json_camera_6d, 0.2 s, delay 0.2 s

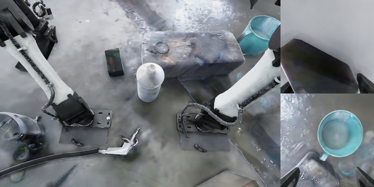R 437 -284 462, 29 15 94, 77 55 -33, 94. L -460 -268 665, 2 38 92, 97 21 -11, 93. Camera 547, -1 -33 -94
{"right": {"position": [0.437, -0.284, 0.462], "rotation": [0.567, -0.822, -0.045, 0.770, 0.549, -0.326], "gripper": 0.094}, "left": {"position": [-0.460, -0.268, 0.665], "rotation": [0.238, -0.898, 0.369, 0.971, 0.212, -0.110], "gripper": 0.093}}

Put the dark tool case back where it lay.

{"right": {"position": [0.437, -0.284, 0.462], "rotation": [0.567, -0.822, -0.045, 0.769, 0.549, -0.328], "gripper": 0.094}, "left": {"position": [-0.466, -0.258, 0.653], "rotation": [0.221, -0.918, 0.329, 0.975, 0.197, -0.104], "gripper": 0.094}}
